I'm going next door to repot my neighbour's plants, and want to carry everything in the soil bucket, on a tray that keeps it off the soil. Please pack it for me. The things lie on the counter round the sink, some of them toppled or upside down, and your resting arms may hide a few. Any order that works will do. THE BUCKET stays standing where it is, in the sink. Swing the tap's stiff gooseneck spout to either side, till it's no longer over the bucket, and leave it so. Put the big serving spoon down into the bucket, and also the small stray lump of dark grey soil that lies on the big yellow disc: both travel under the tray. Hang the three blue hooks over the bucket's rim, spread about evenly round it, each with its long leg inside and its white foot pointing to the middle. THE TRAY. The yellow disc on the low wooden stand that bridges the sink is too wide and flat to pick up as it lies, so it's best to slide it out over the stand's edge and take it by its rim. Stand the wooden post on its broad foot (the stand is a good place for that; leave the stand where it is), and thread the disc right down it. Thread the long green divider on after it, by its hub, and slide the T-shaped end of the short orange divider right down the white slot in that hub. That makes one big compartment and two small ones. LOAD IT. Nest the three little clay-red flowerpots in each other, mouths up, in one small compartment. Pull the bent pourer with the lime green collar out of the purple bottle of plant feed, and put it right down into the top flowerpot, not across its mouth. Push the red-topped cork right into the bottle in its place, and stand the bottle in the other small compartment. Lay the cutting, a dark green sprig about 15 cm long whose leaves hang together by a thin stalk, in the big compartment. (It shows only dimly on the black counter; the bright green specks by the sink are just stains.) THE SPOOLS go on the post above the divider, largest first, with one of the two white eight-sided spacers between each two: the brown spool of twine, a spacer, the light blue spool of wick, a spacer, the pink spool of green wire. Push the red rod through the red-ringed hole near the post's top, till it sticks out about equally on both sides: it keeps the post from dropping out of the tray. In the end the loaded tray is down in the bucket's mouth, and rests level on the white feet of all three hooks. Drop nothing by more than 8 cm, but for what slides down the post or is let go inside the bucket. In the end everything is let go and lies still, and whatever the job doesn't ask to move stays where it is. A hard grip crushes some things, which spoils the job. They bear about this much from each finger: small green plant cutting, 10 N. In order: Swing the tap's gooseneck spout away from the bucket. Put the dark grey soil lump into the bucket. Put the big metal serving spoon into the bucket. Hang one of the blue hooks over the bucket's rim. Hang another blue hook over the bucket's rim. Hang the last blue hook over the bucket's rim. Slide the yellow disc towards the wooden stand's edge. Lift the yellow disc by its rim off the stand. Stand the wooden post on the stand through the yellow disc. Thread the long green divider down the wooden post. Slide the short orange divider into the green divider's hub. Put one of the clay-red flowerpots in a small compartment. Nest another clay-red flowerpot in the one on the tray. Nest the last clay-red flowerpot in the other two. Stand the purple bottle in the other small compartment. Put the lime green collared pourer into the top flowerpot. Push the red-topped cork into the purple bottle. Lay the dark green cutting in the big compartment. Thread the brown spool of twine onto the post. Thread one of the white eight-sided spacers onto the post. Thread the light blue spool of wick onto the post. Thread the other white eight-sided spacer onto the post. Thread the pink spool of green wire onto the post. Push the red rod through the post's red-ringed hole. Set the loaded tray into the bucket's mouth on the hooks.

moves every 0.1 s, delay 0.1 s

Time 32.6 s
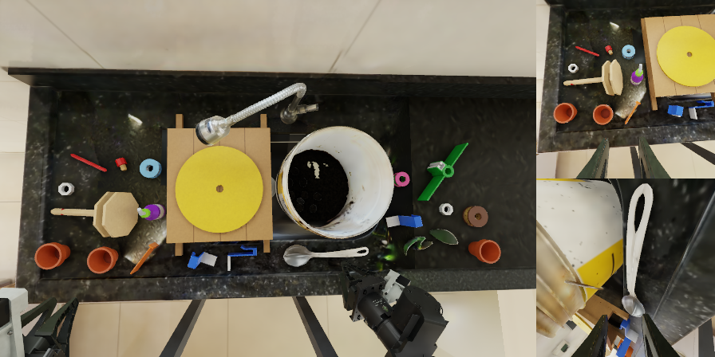C584 R554653210473583549503551414036 L424609209504582557600497498031

R493512497497504504500 L486499494499497502500
R494510497497503504500 L488499495499498502500
R496511498498502502500 L492500497
R498511499 L495500498
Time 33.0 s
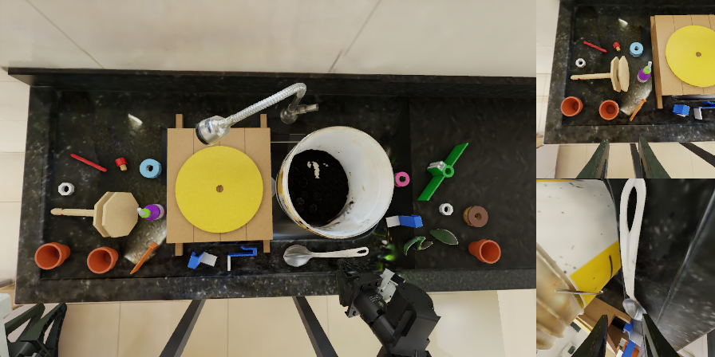C584 R553656211472583549497551414036 L421608208501582557600498501031

R498512499498501499500 L496501499
R499511499 L496501499
R499509497 L497501499
R500507496 L497501499
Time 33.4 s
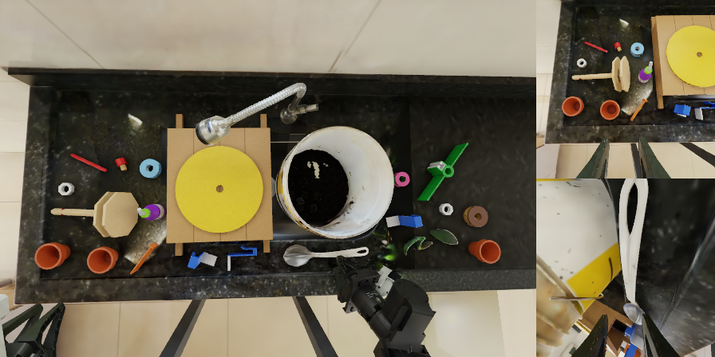C584 R552658212472583549497550414036 L421608208501582557600498501031

R500505496 L498501499
R500505496 L498501499
R500505496
R500504497
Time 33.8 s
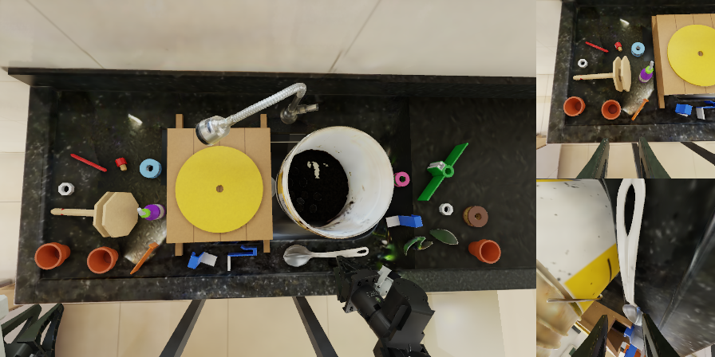C584 R553658212472583549497550413036 L420608208501582557600499500031

R500503498
hold
hold
hold
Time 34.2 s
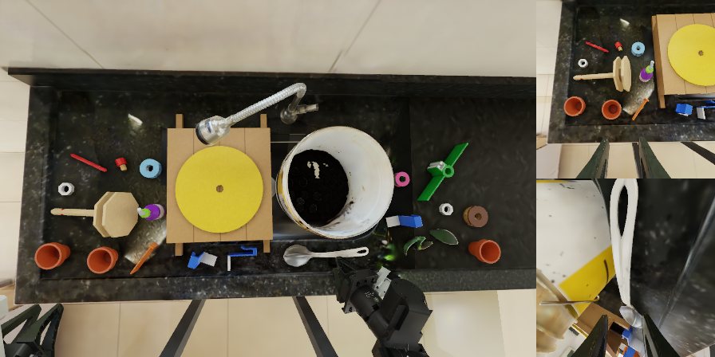C584 R553659211473583548497549413036 L420608208501582557600499500031

hold
R497506504
R495511508
R495512506
R497511505
